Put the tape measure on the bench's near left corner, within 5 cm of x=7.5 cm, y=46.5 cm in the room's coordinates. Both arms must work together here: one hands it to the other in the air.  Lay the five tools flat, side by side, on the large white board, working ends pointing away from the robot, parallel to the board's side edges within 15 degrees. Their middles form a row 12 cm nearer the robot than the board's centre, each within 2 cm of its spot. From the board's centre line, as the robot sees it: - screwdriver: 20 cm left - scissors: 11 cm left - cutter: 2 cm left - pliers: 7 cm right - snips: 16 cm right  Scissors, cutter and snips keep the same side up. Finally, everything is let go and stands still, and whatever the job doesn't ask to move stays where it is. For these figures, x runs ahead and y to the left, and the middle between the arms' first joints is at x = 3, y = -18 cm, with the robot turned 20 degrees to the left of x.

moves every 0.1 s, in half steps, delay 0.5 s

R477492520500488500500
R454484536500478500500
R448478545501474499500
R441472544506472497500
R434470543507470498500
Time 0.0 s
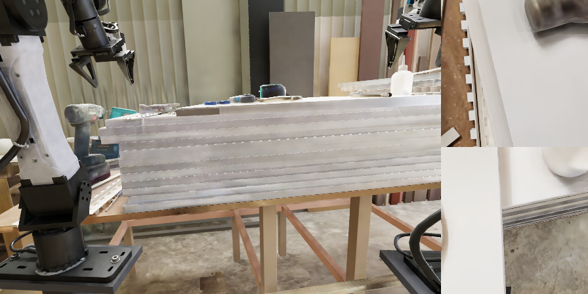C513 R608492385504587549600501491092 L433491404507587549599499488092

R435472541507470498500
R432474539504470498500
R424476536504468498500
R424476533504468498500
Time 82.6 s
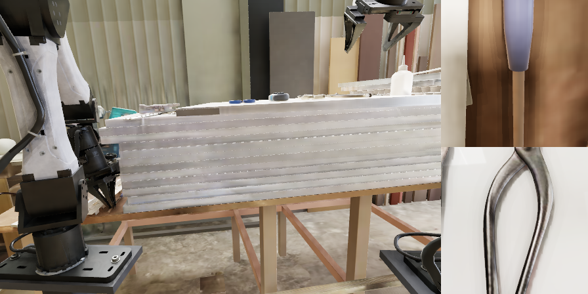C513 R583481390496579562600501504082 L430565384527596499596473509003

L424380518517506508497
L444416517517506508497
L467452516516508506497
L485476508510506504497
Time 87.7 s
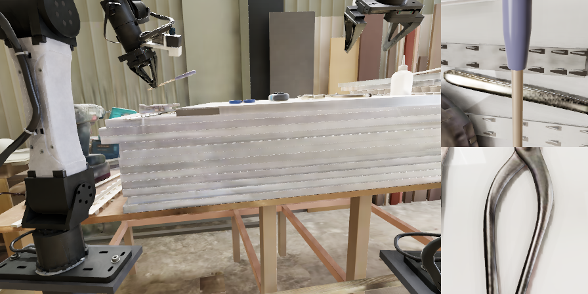C513 R583481390496579562600501504082 L460493411529591529483535408003

L562486494516552512497
L562490491516552512497
L563492490516552512497
L555510490512546511497
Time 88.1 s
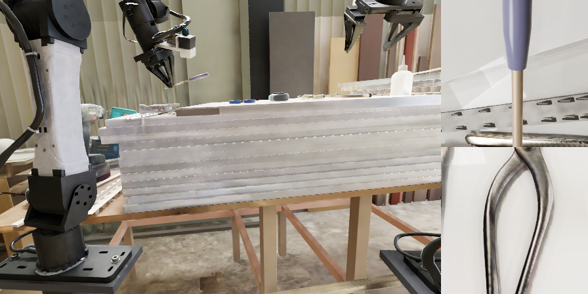C513 R583481390496579562600501504082 L470493411530592526459537417003

L541522494508538510497
L528528496506528508497
L513536495499518507497
L504532496496510507497
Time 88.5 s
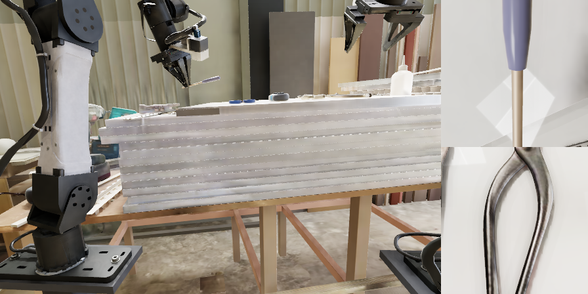C513 R583481390496579562600501504082 L482494410530593523434537435003

L500524497496506504497
L501518499
L503518497499504501497
L501516496
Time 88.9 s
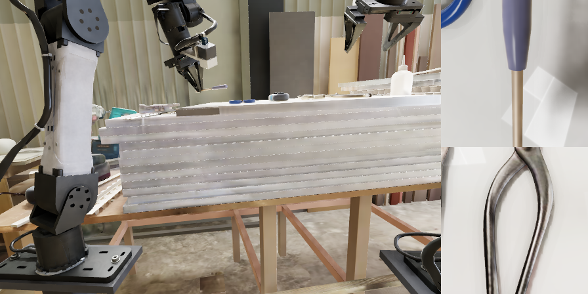C513 R583481390496579562600501504082 L488499409529593520423536447003

L501506496499504501497
L501492493
L501480493
L503480497
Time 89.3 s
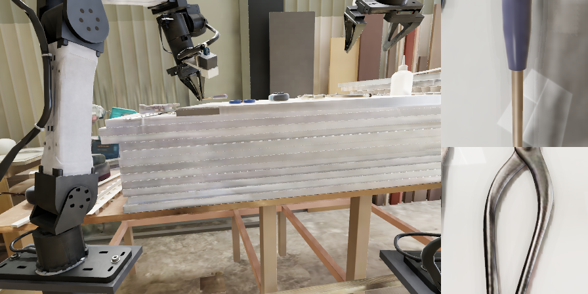C513 R583481390496579562600501504082 L488503409527595518421533447003

L506480503506502497497
L504482501504502496497
L504484501504502496497
L504484501504502496497
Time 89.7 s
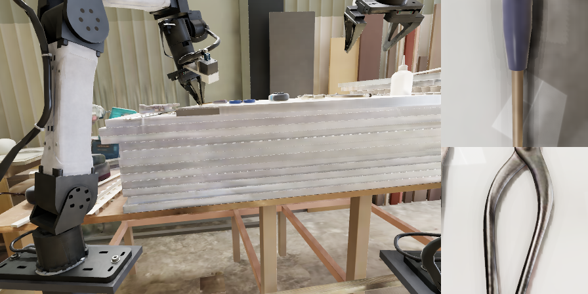C513 R583481390496579562600501504082 L488506409526595516421530447003

L504484501504502496497
L504484501
L504484501504502496497
L504484501
L504484501
L504484501
L504484501
L504486501
L503490500
L503494497
L503494497
L503494497
